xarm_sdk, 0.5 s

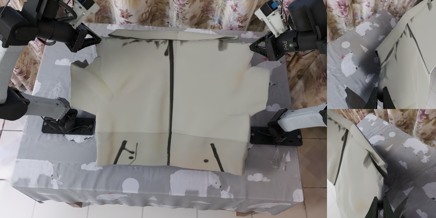R 114 -224 406, 34 64 -69, 71 -65 -26, 9. L 115 234 405, 32 -68 -66, -76 -60 25, 9. Camera -449 10 1144, 43 2 -90, 5 -100 0
right.set_servo_cartesian([114.2, -223.9, 406.2, -159.7, -42.3, 33.4])
right.set_gripper_position(86)
left.set_servo_cartesian([115.4, 233.7, 405.1, 159.7, -45.1, -37.3])
left.set_gripper_position(88)

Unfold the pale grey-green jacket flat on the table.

right.set_servo_cartesian([55.9, -227.0, 433.7, -140.0, -39.8, 22.9])
right.set_gripper_position(0)
left.set_servo_cartesian([55.8, 234.5, 434.8, 138.6, -41.8, -25.1])
left.set_gripper_position(0)
